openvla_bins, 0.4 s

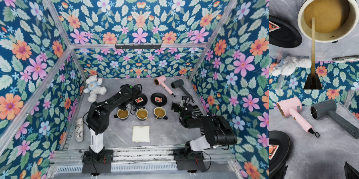R 375 119 935, 8 -44 89, 99 10 -3, 96. L -118 122 841, -49 39 78, -27 78 -56, 5. Camera 876, 0 -64 -77

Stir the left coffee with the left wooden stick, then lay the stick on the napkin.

128 128 128 128 128 128 255 130 146 115 129 130 131 0
